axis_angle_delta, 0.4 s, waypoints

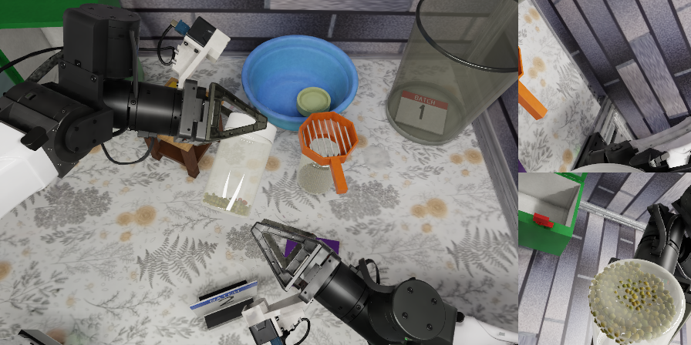R 164 -19 262, 60 78 17, -40 11 91, 90. L 278 3 333, 4 -96 -29, -50 -27 82, 62. Camera -3 -2 709, 49 -2 -87, 0 -100 2

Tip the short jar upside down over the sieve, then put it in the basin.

right position: 0.0 -0.5 2.2; rotation: 0.94 -0.32 -0.11 4.7; gripper: 9.0
left position: -0.1 -0.2 0.2; rotation: -0.27 0.52 -0.81 0.9; gripper: 4.0
